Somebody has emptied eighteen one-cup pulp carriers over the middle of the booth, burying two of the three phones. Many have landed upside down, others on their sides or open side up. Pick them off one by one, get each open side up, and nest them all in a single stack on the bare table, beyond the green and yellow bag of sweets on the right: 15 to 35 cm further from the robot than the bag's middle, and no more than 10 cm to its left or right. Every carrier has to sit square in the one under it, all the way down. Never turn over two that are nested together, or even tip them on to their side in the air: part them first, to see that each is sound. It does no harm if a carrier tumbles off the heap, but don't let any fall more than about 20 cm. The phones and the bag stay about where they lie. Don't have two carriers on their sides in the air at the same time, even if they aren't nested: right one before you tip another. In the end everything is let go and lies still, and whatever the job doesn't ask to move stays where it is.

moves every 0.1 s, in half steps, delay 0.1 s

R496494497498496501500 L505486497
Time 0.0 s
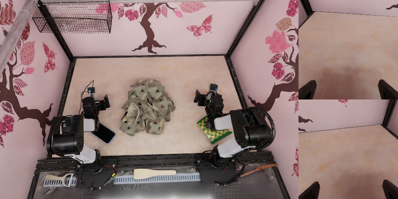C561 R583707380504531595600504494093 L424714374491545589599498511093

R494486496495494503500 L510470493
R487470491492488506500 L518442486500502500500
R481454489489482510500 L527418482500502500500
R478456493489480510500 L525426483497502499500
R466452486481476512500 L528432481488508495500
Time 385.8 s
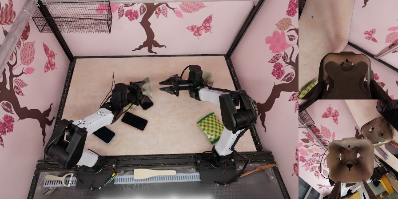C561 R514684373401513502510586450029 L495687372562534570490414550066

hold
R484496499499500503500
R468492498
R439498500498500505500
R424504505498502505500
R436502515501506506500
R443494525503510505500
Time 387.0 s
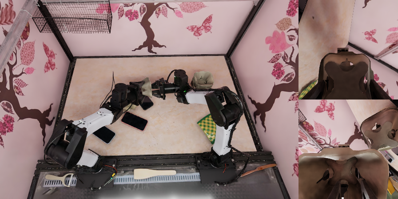C561 R496688369401511497511585449032 L494687372562535570491414551066

R495484525504510503509 L501494502
R496488522503508501500 L503490501
R496488522503508501500 L503492501
R497488520503508501500 L503492501
R497488517501506502500 L501492502
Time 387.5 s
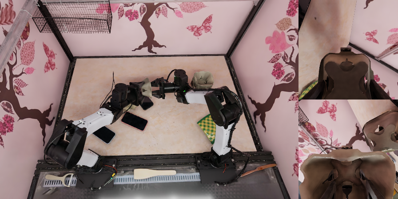C561 R495687371401510499509586450043 L494688372562536570491415551066

R499490512 L501494502
R499492507501502502519
R500496504503502501519
R501498502502500499510
R501500502500500500507
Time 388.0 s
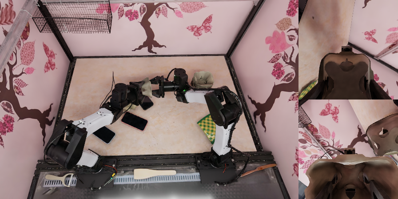C561 R495686372400510501508586450054 L494687372562535570490414551066

R501500502500500500507
R500500500500500500507
R500500500500500500507 L500500500500502500528
R500500500500500500507 L498500501500502500528
R508500503502500499507 L487496491500500500517
R517498503502500499507 L473492482
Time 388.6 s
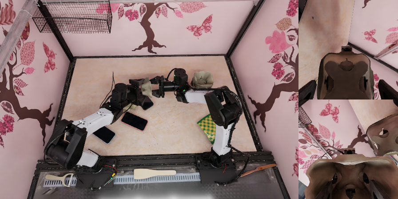C561 R495686372400510502508586450054 L494687372562534571490414550092

R527496504504498491507 L455490469502508504500
R535492502506496486507 L442502458498514510500
R538484496509494478507 L457520464498526519500
R537468488512490476507 L480530470498538526500
R537458481514486475507 L498542474498546532500
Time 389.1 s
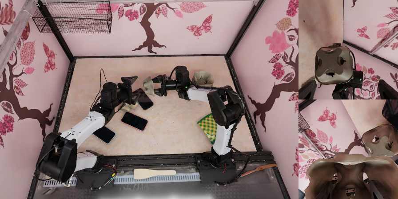C561 R499688376402518503514586451054 L486678370565529571493410542092

R543462478515486472507 L505536479501550533500
R553474475510486468507 L507532483503554532500
R561482474507488465507 L505538484501554533500
R571480473508488462507 L503544480501554533500
R579478471509488460507 L503546479501554533500
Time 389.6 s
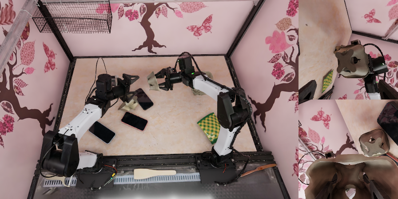C561 R506681378406534501531587462054 L485676370575536555520407532092

R590474470511488456507 L501550475498554532500
R598476468510486454507 L499550476498552532500
R579490462503488462507 L499548471494540523500
R581500461501488463507 L498550470493538522500
R584508462498488461507 L496550471490538521500
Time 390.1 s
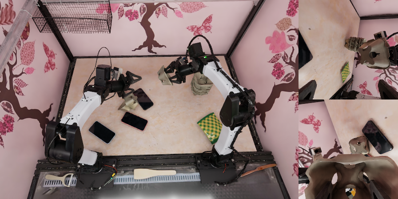C561 R521674380416554504552582475054 L485677370580546539544411514092

R580502468497488463507 L495546478491536518500
R588500475499490462507 L493544477492536520500
R594508472498490461507 L493546472490538521500
R586512470497490463507 L493542472489534519500
R589510472498488461507 L493544472489536519500
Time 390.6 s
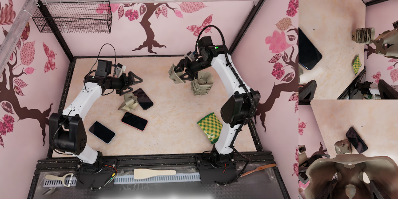C561 R536670381430571507569570484054 L485679371580554527557418498092

R592508473498488461507 L490548467489536519500
R583508473497490463507 L491546469489534517500
R588512471496490462507 L489548470488534520500
R591512472499490458507 L487548471489536523500
R578512473498490465507 L486546473489532522500
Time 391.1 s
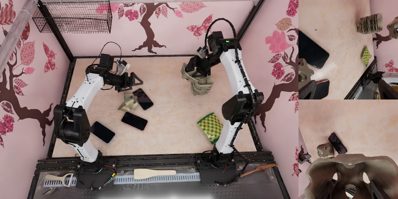C561 R552669382448584511584553492054 L484680371577562515563425480092

R584516475499490462507 L485550470488534524500
R587520478501490457507 L485554465489538528500
R567514477499492467507 L487550466487530522500
R568516479503492462507 L485552465486534525500
R570518478506490459507 L486552464487538527500
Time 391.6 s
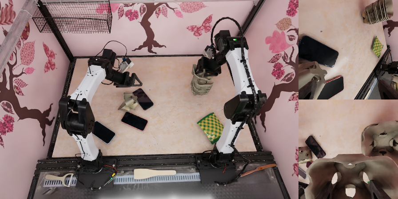C561 R567672383468593515594533499054 L483682373571571507567436462092

R571524477510490454507 L488552468489544531500
R570520480516490452507 L485558463490546532500
R556512483515492459507 L482558460489546535500
R541508488514494466507 L479558459490546537500
R527502491510496479507 L478556462490546537500
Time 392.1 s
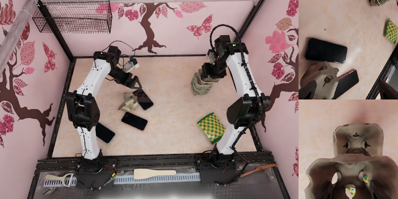C561 R578678382492598520600507505054 L482686374558581498564452440092

R513500486503498489507 L477558460490548537500
R504494482500498496507 L476558461488548538500
R500494478498498496507 L476558461488546538500
R500494473497498499507 L476558461489546539500
R498494474497500499507 L475556459489546539500
